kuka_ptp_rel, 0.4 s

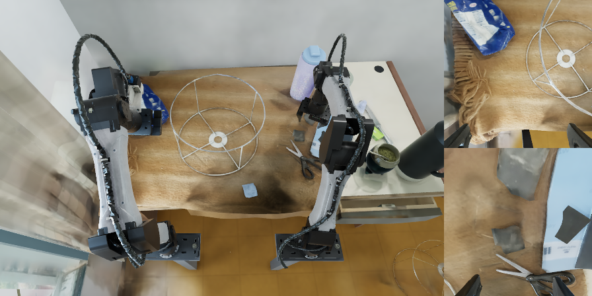R joints -6 126 113 -77 0 20, 428 -274 94, 1 0 -100, -44 -90 0, 69. L joints 12 77 99 -83 7 12, 278 270 311, 49 -2 -87, -3 -100 0, 93. Camera -127 36 914, 48 2 -88, 1 -100 -2

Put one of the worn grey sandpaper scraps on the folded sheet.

R: PTP_REL {A1 1.47, A2 0.13, A3 -3.50, A4 3.46, A5 -0.13, A6 -9.10}
R: GRIP(69.4)
